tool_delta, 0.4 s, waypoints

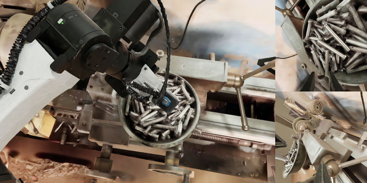R 312 486 284, -85 32 42, 50 75 44, 0. L 20 444 217, 43 89 16, -64 42 -65, 24. Camera 713, -1 92 39, 100 1 0

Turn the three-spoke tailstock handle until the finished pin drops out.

R448454487501505517500 L499500501500500500499
